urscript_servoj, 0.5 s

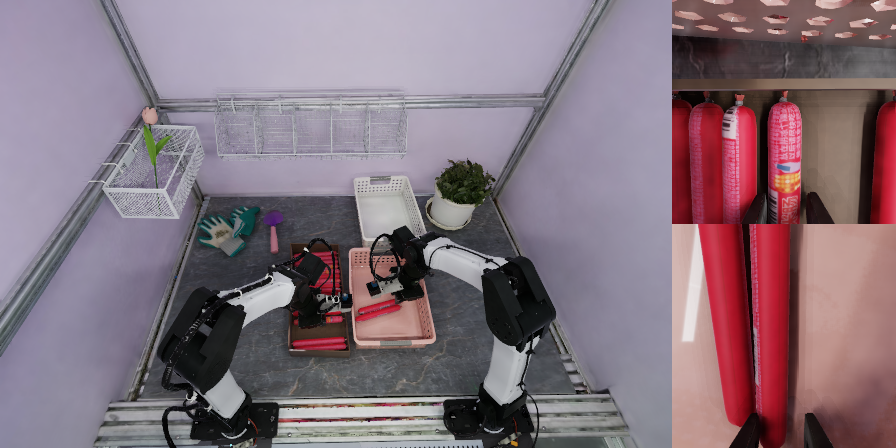R joints 26 110 76 -55 -11 -79, 300 -121 26, -7 18 -98, 97 25 -2, 28. L joints -31 95 54 -37 16 54, 240 100 23, 1 -34 -94, -100 -5 1, 25. Camera -113 67 870, 64 -1 -77, -2 -100 0
servoj([0.4582, 1.9233, 1.3213, -0.9578, -0.1914, -1.3792]) # right
rq_move(179) # right
servoj([-0.5480, 1.6595, 0.9343, -0.6544, 0.2811, 0.9501]) # left
rq_move(187) # left

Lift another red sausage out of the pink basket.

servoj([0.4519, 1.9774, 1.4065, -0.9736, -0.1959, -1.3857]) # right
rq_move(180) # right
servoj([-0.5462, 1.6139, 0.9811, -0.7467, 0.2823, 0.9485]) # left
rq_move(189) # left
